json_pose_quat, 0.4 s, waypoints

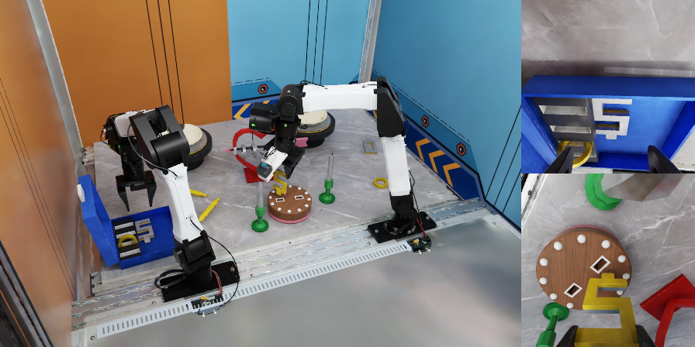R 194 6 146, 10 2 -100, 80 59 9, 44. L 267 418 77, -24 4 -97, 4 -100 -5, 60. Camera -760 404 920, 75 -26 -60, -33 -94 0
{"right": {"position": [0.194, 0.006, 0.146], "rotation": [0.038, 0.452, 0.891, 0.032], "gripper": 0.044}, "left": {"position": [0.267, 0.418, 0.077], "rotation": [0.024, -0.992, -0.021, 0.121], "gripper": 0.060}}

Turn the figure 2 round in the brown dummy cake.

{"right": {"position": [0.194, 0.006, 0.156], "rotation": [0.038, 0.092, 0.994, 0.050], "gripper": 0.000}, "left": {"position": [0.267, 0.417, 0.077], "rotation": [0.021, -0.992, -0.018, 0.125]}}
